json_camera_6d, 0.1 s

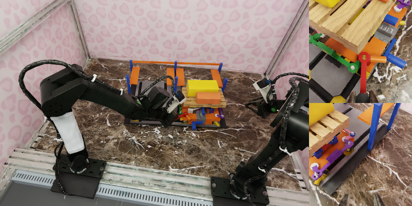R 415 4 822, -50 -9 86, 79 -45 42, 30. L 89 55 834, 66 15 74, 50 64 -58, 17. Camera 746, 0 -67 -74
{"right": {"position": [0.415, 0.004, 0.822], "rotation": [-0.348, -0.891, -0.292, 0.792, -0.446, 0.418], "gripper": 0.030}, "left": {"position": [0.089, 0.055, 0.834], "rotation": [0.562, -0.751, -0.345, 0.504, 0.642, -0.578], "gripper": 0.017}}

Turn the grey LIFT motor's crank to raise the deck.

{"right": {"position": [0.414, 0.004, 0.822], "rotation": [-0.350, -0.890, -0.294, 0.791, -0.449, 0.416], "gripper": 0.031}, "left": {"position": [0.093, 0.059, 0.830], "rotation": [0.557, -0.759, -0.338, 0.519, 0.636, -0.572], "gripper": 0.012}}
